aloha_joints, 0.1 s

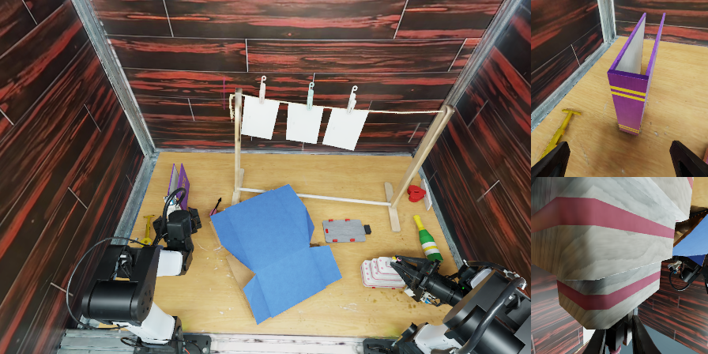R joints -48 81 33 -66 -74 64, 212 -307 133, 66 71 -26, -73 68 1, 24. L joints -1 91 23 41 -26 -8, 376 367 87, 82 41 -41, 42 -91 -7, 91. Camera -101 53 893, 63 2 -78, 3 -100 0
[-0.015, 1.580, 0.398, 0.716, -0.452, -0.143, 1.00, -0.831, 1.414, 0.568, -1.153, -1.292, 1.117, 0.26]

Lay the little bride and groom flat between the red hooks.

[-0.015, 1.580, 0.398, 0.716, -0.452, -0.143, 1.00, -0.832, 1.415, 0.573, -1.145, -1.291, 1.117, 0.21]
